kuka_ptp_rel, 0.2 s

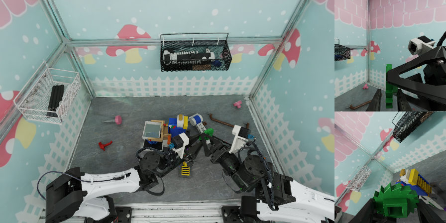R joints 72 40 47 -10 43 49, 188 -102 370, 87 48 -5, 30 -61 -73, 62. L joints -67 77 41 55 -6 1, 185 -76 361, 47 -82 33, -87 -49 2, 26. Camera -121 48 892, 63 -1 -77, -1 -100 0

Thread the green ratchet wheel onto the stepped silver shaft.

R: GRIP(20.0)
L: PTP_REL {A1 -0.05, A2 -0.13, A3 -0.11, A4 0.07, A5 -0.05, A6 0.03}
L: GRIP(26.0)
